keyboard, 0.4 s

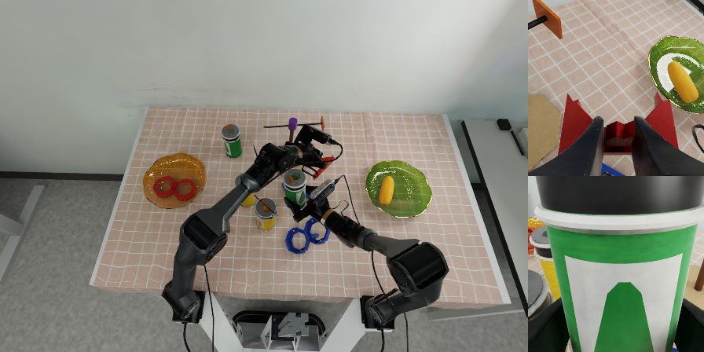R 93 879 422, -65 28 70, 74 1 68, 67. L 154 765 506, 60 66 46, 72 -19 -67, 18. Camera 1034, -1 87 49, 100 1 0

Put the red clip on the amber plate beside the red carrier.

R> d16 r2 w26 i1 e2 j1 x41 L> a64 r82 w1 k10 q8 l15 x18
